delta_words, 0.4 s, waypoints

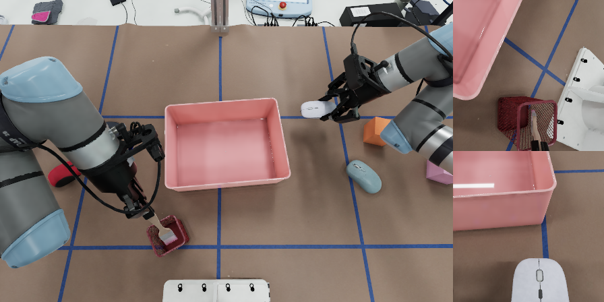R 292 603 353, -50 87 1, 1 0 100, 56. L -163 512 49, 25 86 -45, 43 -51 -74, 6. Camera 684, 1 94 34, 100 -1 0

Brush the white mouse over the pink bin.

R left 9 up 34 near 3 close 40 L left 1 up 29 away 6 tipaway 0 close 6
